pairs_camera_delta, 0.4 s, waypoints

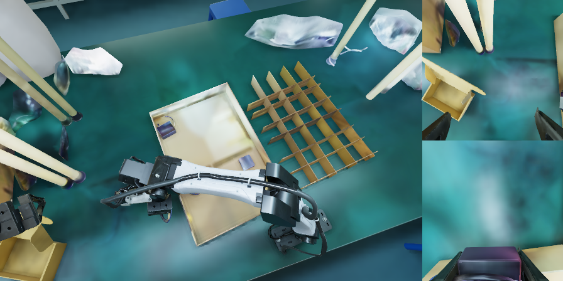R -169 190 688, -29 52 81, -20 -86 48, 60. L -418 152 479, -16 -5 99, 94 -33 14, 92. Camera 819, 0 -42 -91

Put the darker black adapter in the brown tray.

R: position x=+34 y=-79 z=+30 rotation rx=-3.5 ry=+16.7 rz=+35.9 grip=-41 | L: position x=+0 y=+0 z=+0 rotation rx=+0.1 ry=+0.0 rz=+0.0
